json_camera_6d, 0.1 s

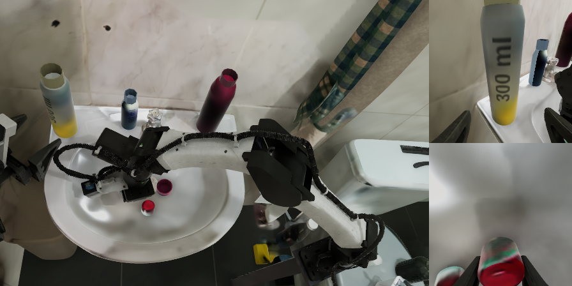R -214 113 820, -39 42 82, -34 -89 29, 43. L -344 -22 642, 50 -67 54, 82 56 -6, 82. Camera 701, 26 -46 -85
{"right": {"position": [-0.214, 0.113, 0.820], "rotation": [-0.853, 0.167, -0.495, -0.344, -0.893, 0.291], "gripper": 0.043}, "left": {"position": [-0.344, -0.022, 0.642], "rotation": [0.265, -0.476, -0.838, 0.823, 0.564, -0.060], "gripper": 0.082}}

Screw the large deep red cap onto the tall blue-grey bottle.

{"right": {"position": [-0.209, 0.095, 0.766], "rotation": [-0.821, 0.223, -0.526, -0.402, -0.879, 0.256], "gripper": 0.000}, "left": {"position": [-0.344, -0.022, 0.642], "rotation": [0.266, -0.476, -0.838, 0.823, 0.564, -0.060], "gripper": 0.082}}
